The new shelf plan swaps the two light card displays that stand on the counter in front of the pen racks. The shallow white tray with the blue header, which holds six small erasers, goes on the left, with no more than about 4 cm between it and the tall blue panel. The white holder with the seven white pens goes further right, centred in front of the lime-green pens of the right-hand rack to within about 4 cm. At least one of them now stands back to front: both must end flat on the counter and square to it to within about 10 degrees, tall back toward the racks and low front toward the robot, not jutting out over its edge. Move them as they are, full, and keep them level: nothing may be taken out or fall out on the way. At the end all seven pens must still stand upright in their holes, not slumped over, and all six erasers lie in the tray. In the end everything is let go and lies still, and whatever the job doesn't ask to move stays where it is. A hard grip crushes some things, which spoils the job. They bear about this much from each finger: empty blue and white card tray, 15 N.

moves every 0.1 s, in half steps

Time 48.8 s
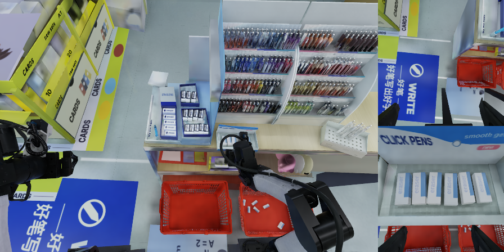C560 R556718339503572569600499497075 L409648302496587549600501506092

R507500541
R507500533
R507502531
R507504531
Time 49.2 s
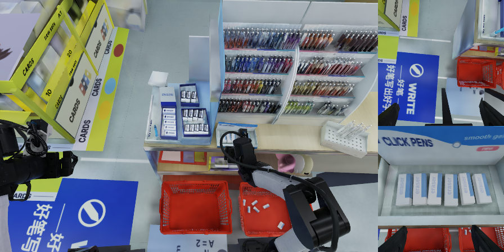C560 R556718343503572569600499497075 L409648302496587549600501506092

R507504533
R509504533
R510504527
R509506519
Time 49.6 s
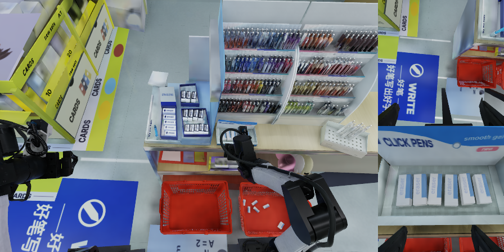C560 R556718345503572570600499497075 L409648302496587549600501506092

R508506515
R508506515
R508506515
R508506515
R506504511
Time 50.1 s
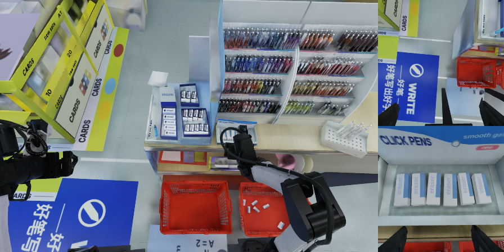C560 R556718346503572569600499497075 L409648302496587549600501506092

R505502507
R503500504
hold
hold
hold
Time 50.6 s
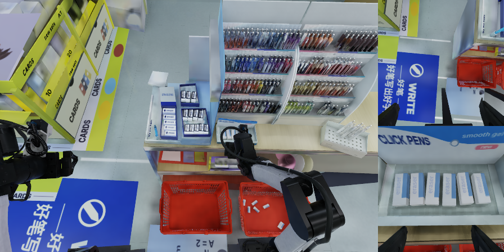C560 R557718347504573569600499496075 L409648302496587549600501506092

R506486485500500500460
R511470470500500500460
R531452463504502499470
R549436462508502501488
